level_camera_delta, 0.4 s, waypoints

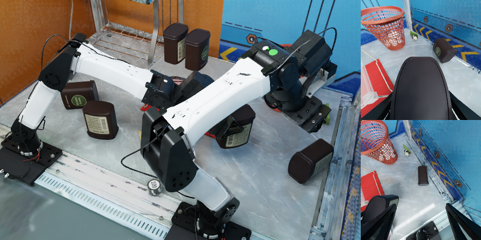R 278 527 581, 48 81 33, 56 1 -83, 94. L 150 649 694, 81 53 26, 32 -2 -95, 70. Camera 807, 0 68 73, 100 0 0

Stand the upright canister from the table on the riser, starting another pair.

R500500501500499500501 L430420520497496489459
